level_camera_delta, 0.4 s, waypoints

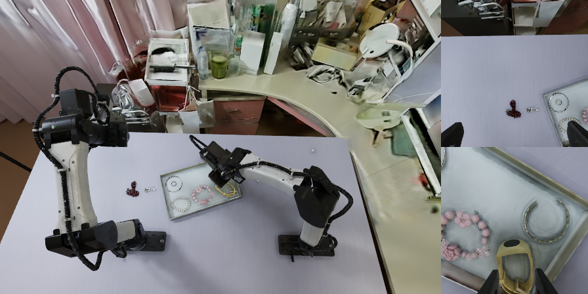R 5 877 344, -20 96 20, 68 -1 74, 34. L -338 654 392, -1 88 47, 100 2 -2, 94. Camera 967, 1 88 48, 100 -1 0

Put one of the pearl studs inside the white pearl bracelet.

R667526514506519507501 L500500500500500500501
